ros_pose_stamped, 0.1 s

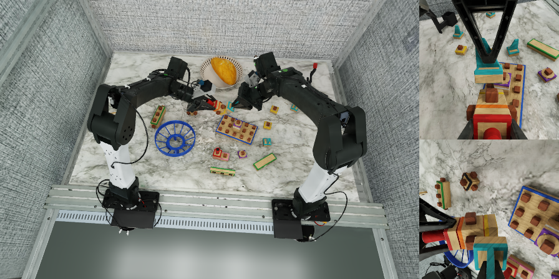R 345 -57 161, 13 61 -78, -8 -78 -62, 5. L 352 28 146, -4 -89 -46, -99 11 -12, 31. Camera -173 11 865, 46 3 -89, 6 -100 0
right_pose: {position: {x: 0.3452, y: -0.0567, z: 0.1610}, orientation: {x: -0.942, y: 0.058, z: -0.050, w: 0.326}}
right_gripper: {position: 0.0053}
left_pose: {position: {x: 0.3517, y: 0.0280, z: 0.1457}, orientation: {x: 0.546, y: -0.656, z: 0.384, w: 0.352}}
left_gripper: {position: 0.0306}

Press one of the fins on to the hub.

right_pose: {position: {x: 0.3482, y: -0.0457, z: 0.1737}, orientation: {x: -0.933, y: 0.038, z: -0.059, w: 0.352}}
right_gripper: {position: 0.0000}
left_pose: {position: {x: 0.3516, y: 0.0280, z: 0.1458}, orientation: {x: 0.546, y: -0.656, z: 0.384, w: 0.353}}
left_gripper: {position: 0.0000}
